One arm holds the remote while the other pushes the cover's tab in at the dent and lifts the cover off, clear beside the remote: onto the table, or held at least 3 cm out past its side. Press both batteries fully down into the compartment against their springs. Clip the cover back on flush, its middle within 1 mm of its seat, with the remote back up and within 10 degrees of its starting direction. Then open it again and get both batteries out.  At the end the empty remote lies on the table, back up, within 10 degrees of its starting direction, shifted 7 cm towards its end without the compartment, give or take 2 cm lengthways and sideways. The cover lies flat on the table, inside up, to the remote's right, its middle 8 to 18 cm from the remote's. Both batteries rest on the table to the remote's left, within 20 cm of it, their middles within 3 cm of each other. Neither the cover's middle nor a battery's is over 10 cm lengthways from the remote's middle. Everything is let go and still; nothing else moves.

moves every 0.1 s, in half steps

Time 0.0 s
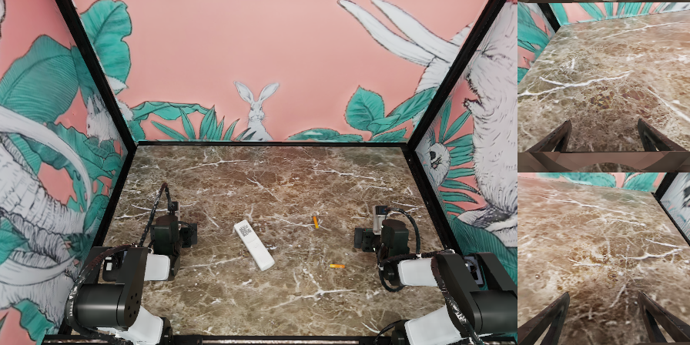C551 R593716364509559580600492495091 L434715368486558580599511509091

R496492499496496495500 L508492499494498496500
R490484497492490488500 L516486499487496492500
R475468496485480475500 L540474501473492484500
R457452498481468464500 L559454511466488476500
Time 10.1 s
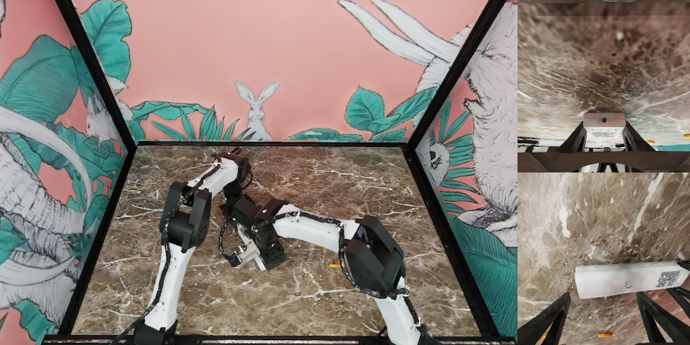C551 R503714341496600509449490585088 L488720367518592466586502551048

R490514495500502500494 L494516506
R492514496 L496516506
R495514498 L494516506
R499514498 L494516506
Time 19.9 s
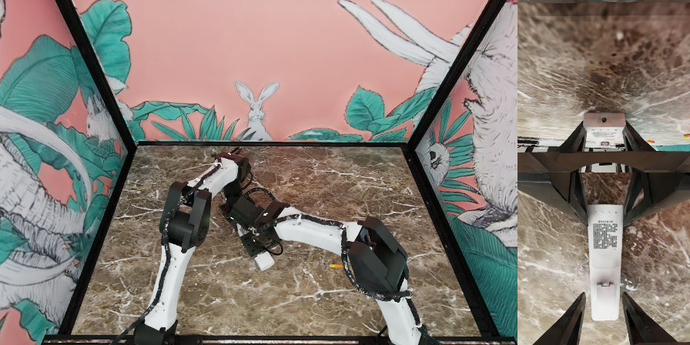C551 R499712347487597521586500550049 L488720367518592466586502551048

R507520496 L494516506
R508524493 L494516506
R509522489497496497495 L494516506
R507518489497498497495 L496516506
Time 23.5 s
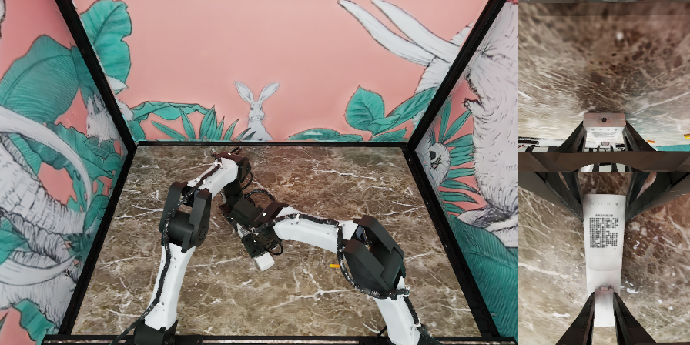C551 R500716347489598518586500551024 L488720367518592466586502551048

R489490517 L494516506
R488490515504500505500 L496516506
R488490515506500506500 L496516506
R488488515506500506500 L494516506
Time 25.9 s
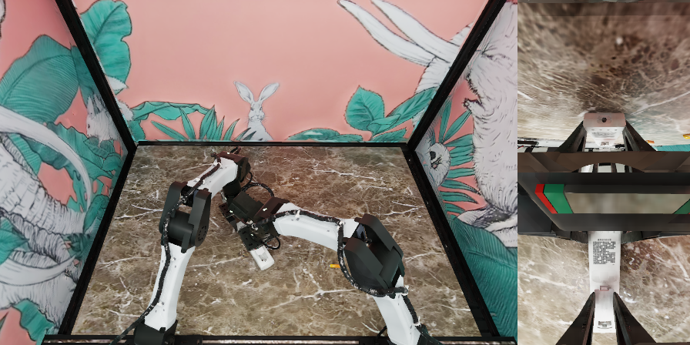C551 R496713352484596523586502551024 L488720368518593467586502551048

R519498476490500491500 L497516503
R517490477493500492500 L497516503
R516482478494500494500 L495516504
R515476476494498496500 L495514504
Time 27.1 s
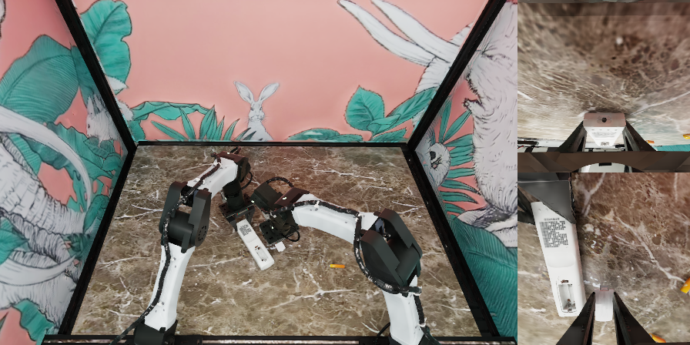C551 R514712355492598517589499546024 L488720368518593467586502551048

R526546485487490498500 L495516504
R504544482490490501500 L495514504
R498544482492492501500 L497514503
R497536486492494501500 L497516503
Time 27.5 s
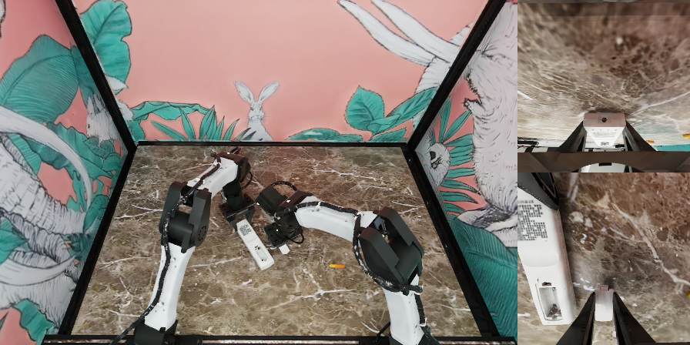C551 R516717354491598515588500548024 L488720368518593467586502551048

R500532487491494499500 L497516503
R501528485490496497500 L495516504
R504528482490496495500 L495514504
R506530481488496496500 L497514503
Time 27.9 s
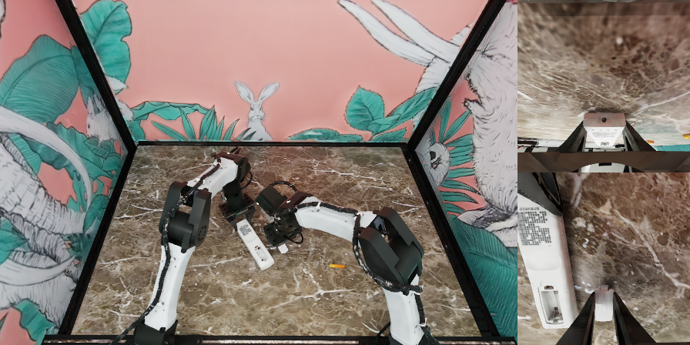C551 R515717355490598517587501548024 L488720368518593467586502551048

R507530478488496496500 L497516503
R507530478488496496500 L497514503
R508528480490496495500 L495516504
R506518485492496496500 L497516503
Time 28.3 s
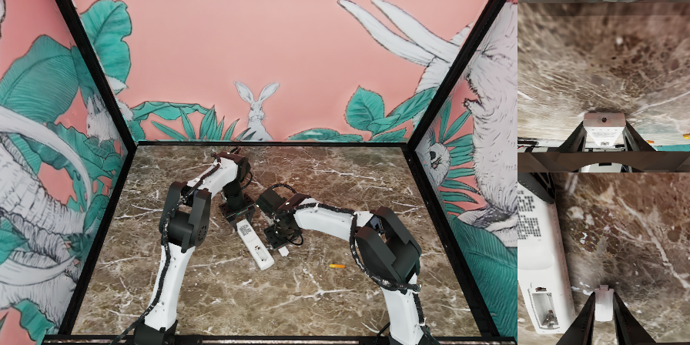C551 R516720354491599514587501549024 L488720368518593467586502551048

R503508490495498498500 L497514503
R502500495 L497516503
R503498497 L495516504
L497516503
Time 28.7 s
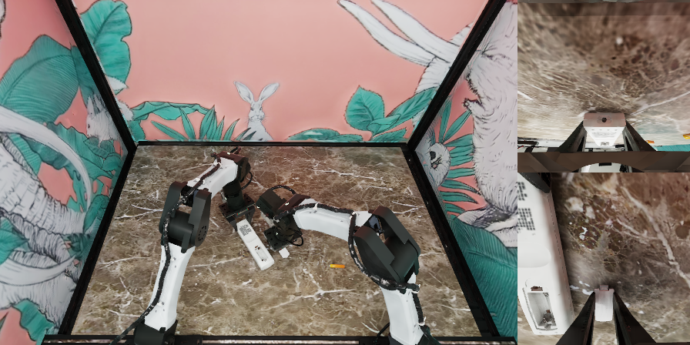C551 R516721353491599512587501550024 L488720368518593467586502551048

L497516503
L497516503
L495514504
R499498503 L495516504
R497498503 L497516503
R497498503 L497516503
R497498503 L497516503
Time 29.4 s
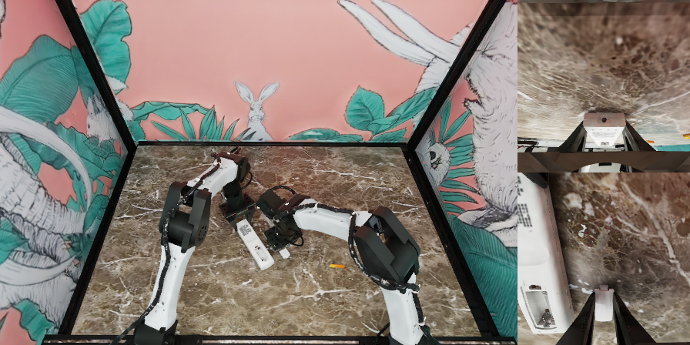C551 R516721352492599511587501550024 L488720368518593467586502551048

R497498503501500502517 L495514504
R497498503501500502517 L495514504
R497498503501500502511 L497516503
R497498503 L497516503
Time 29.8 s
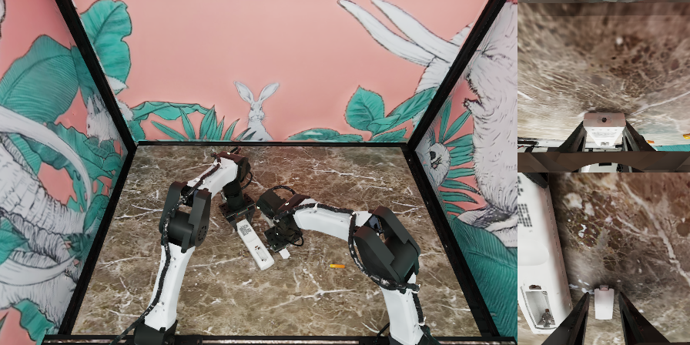C551 R516721352492599511587501550040 L488720368518593467586502551048

R497498503 L497514503
R497498503 L497516503
R499490503 L495516504
R499482503 L495514504
R499468503 L497516503
R502456499 L497514503
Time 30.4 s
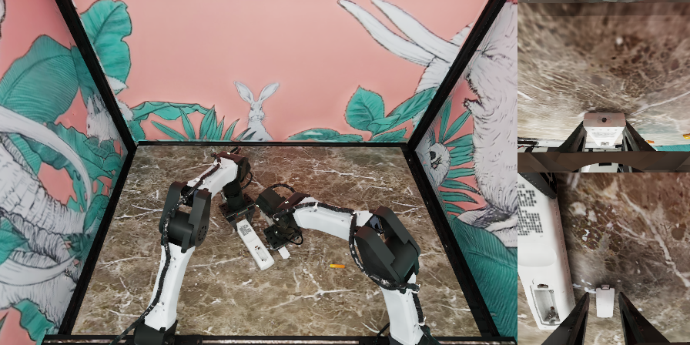C551 R515719353491599512587502550040 L488720368518593467586502551048

R511454494500496500500 L497514503
R519456489500490500500 L495516504
R542452479501474504500 L497516503
R560444473503462508500 L497516503
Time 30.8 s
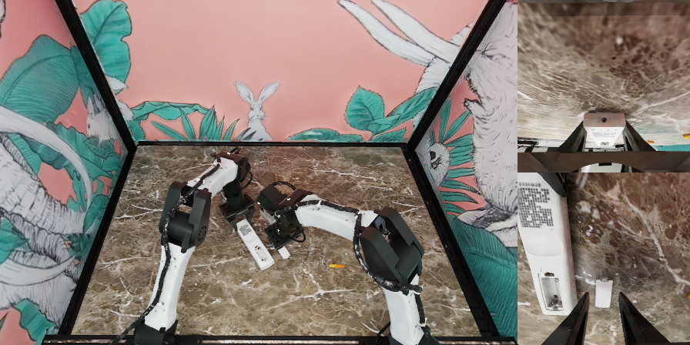C551 R518715352491599510583502556040 L488720368518593467586502551048

R592450460504446511495 L497516503
R605460453507432514495 L495514504
R613474446510420518495 L495514504
R613482446513414519500 L497516503
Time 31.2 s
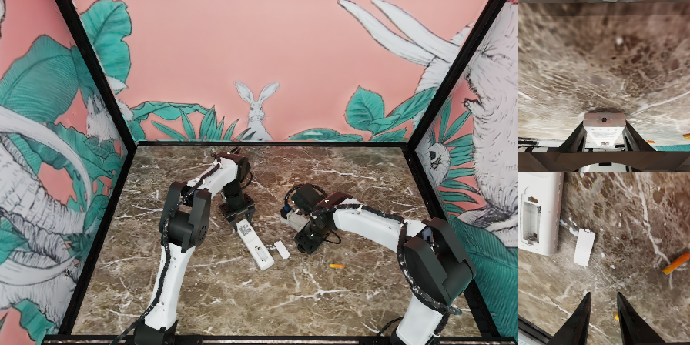C551 R537710345483598506565506576035 L488720368518593467586502551048

R607488448516410522500 L497516503
R604490447519408523500 L497514503
R592504447519412523500 L497516503
R582514449519418523500 L497516503
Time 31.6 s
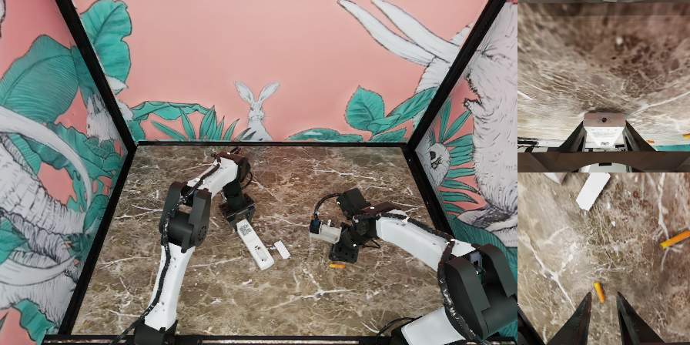C551 R556710338472596504534506594034 L488720368518593467586502551048

R555526456515432518500 L497514503
R534530465512444517500 L495514504
R510522475511460513500 L495514504
R500516483508474510500 L497516503
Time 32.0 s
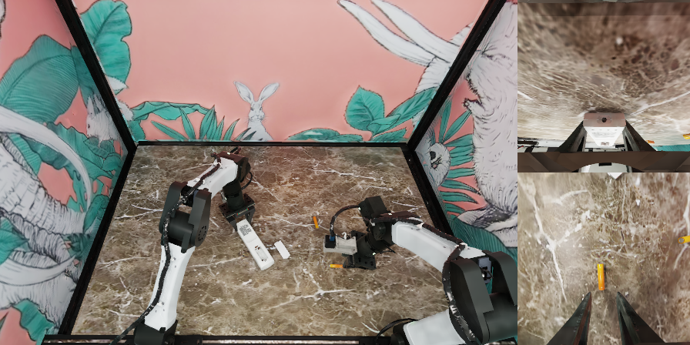C551 R563714335466594502511502599034 L488720368518593467586502551048

R495508485504484507500 L497516503
R495506485500492506500 L497516503
R494506483498496505500 L495514504
R495506480495498504500 L495516504
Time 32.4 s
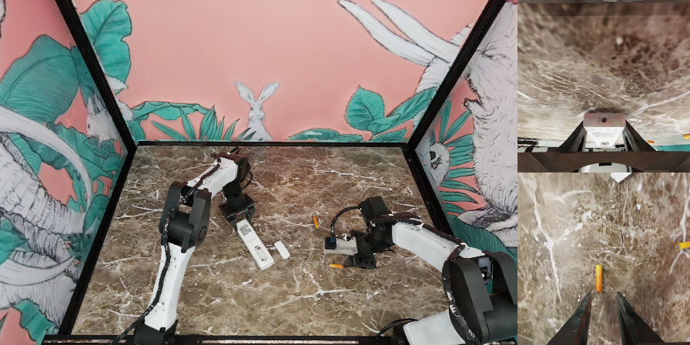C551 R563714336465593503506499600034 L488720368518593467586502551048

R497506478495498504500 L497516503
R497506478495498504500 L497514503
R497504480495498504500 L497514503
R498500488 L497514503
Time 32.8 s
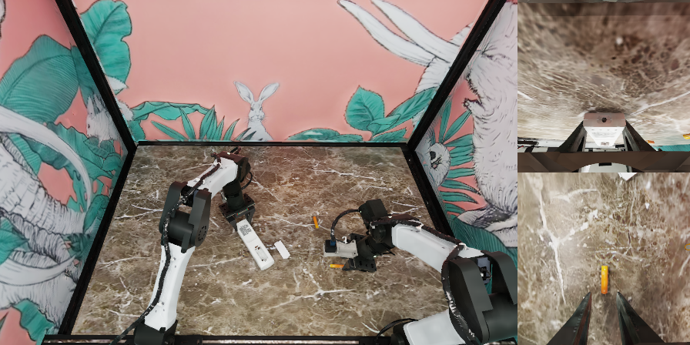C551 R563715333463593501505501600034 L488720368518593467586502551048

R498496494 L495516504
R499496496 L495516504
L497516503
L497516503
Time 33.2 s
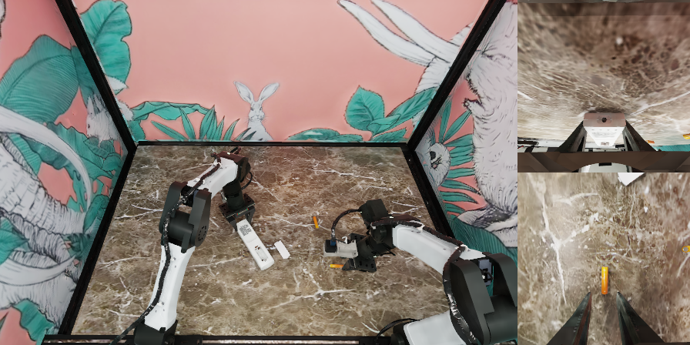C551 R562715333462593501505500600034 L488720368518593467586502551048

L497514503
L497516503
R502506499499502498495 L497516503
R502510499499502498495 L497516503
R501520502499502498494 L495514504
R502526506 L495514504
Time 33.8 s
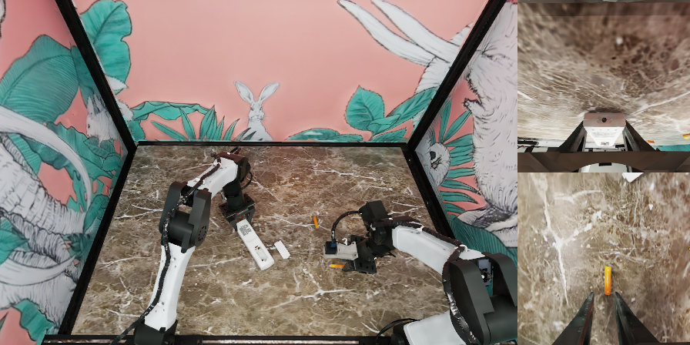C551 R562716332463593500505502600027 L488720368518593467586502551048

R503530508 L497514503
R503532509 L497516503
R501526510 L497516503
R502518512 L497514503
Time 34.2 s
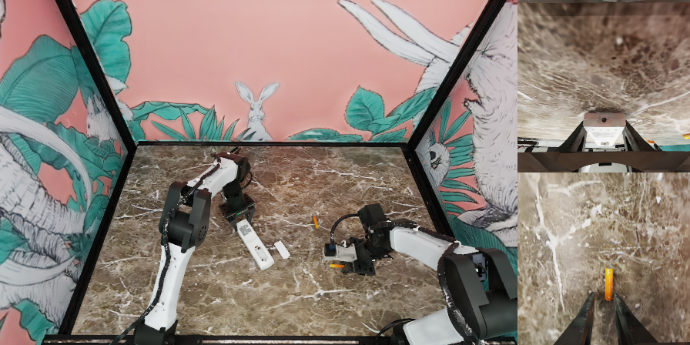C551 R563719332463593500505502600027 L488720368518593467586502551048

R501512510 L497516503
R503510508 L495516504
R502510506 L495514504
R501510504 L497516503
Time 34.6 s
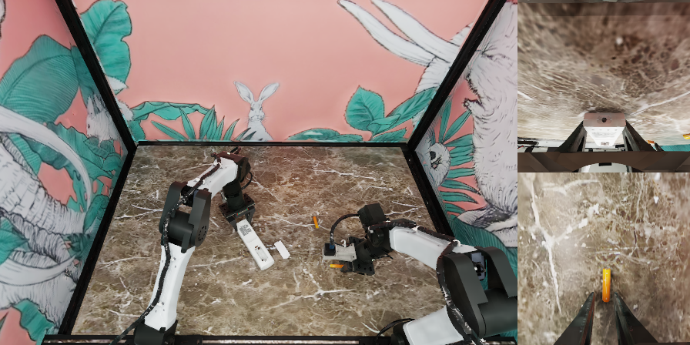C551 R562720333462593501505501600027 L488720368518593467586502551048

R501508504 L497516503
R503506503 L497514503
R503504501 L495514504
L497516503
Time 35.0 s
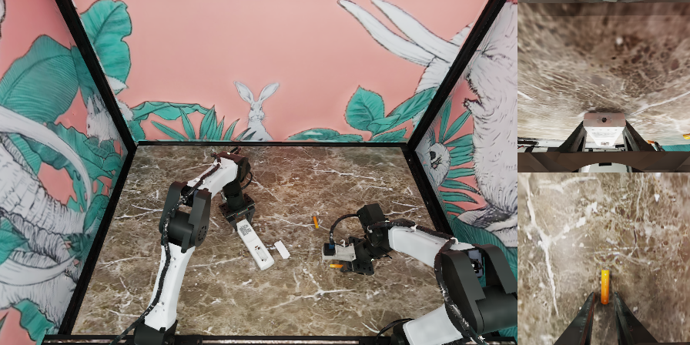C551 R562720333462593501505501600027 L488720368518593467586502551048

L497516503
L497514503
L497514503
L497514503
L497514503
L495516504
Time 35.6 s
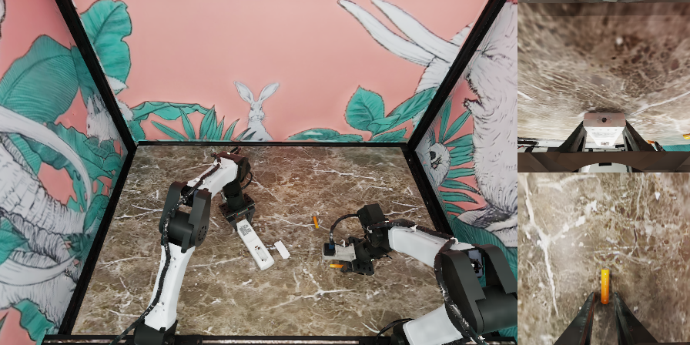C551 R563721333463593501506501600027 L488720368518593467586502551048

L495516504
L497514503
R500500500500500500495 L497514503
R500500500500500500495 L497516503
R500490500501500502490 L497514503
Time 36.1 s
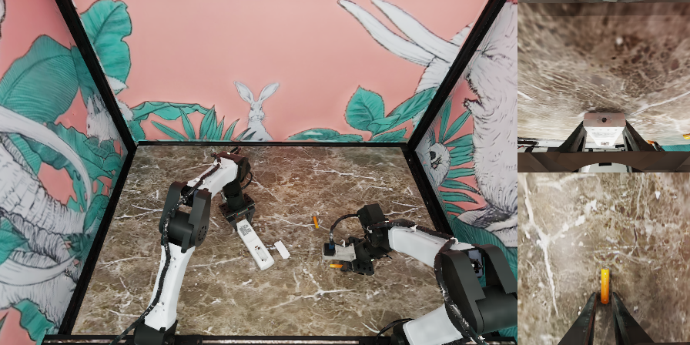C551 R563721333463593501506501600020 L488720368518593467586502551048

R500480500501500502490 L497514503
R496468499499502498491 L495516504
R491458503499504498493 L495516504
R474438509501514491495 L497516503
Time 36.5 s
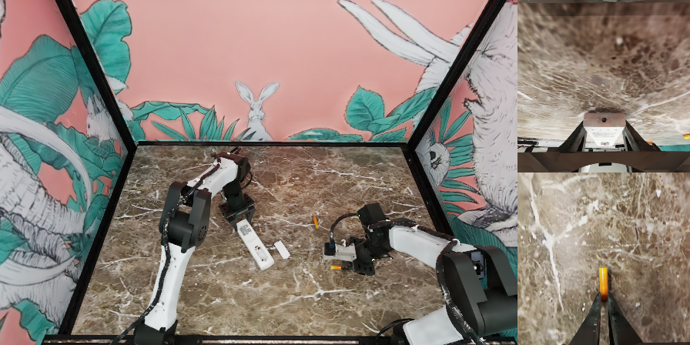C551 R563719333465594500508503600010 L488720368518593467586502551048

R458426512502520487495 L497516503
R434432510502530480495 L497516503
R423444510500542477495 L497516503
R410464508500552470505 L497516503
